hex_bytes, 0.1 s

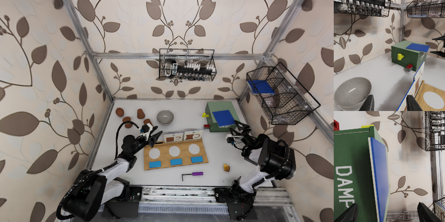R 423 748 485, -42 4 91, 7 -99 8, 73. L -55 680 414, 76 -1 66, 66 0 -76, 38. Camera 898, -1 77 63, 100 1 0

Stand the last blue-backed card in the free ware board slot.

7D67E182A7F88227EE3BE800800800800800800939
